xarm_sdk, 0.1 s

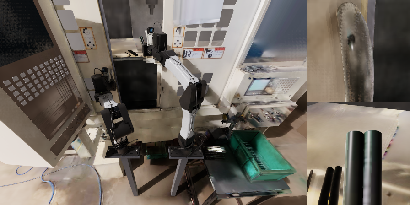R 425 65 661, 87 50 -3, 50 -87 -2, 23. L 344 296 465, 99 -6 -9, -6 -100 0, 12. Camera -408 -1 869, 78 1 -62, 1 -100 0
right.set_servo_cartesian([425.1, 64.8, 660.8, -140.9, -87.9, -9.3])
right.set_gripper_position(213)
left.set_servo_cartesian([343.6, 295.5, 465.2, 179.0, -85.0, -2.2])
left.set_gripper_position(109)

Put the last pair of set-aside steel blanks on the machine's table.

right.set_servo_cartesian([444.3, 77.5, 685.4, -0.8, -86.7, -147.0])
right.set_gripper_position(1)
left.set_servo_cartesian([340.7, 325.1, 465.4, 174.9, -84.5, 9.0])
left.set_gripper_position(0)
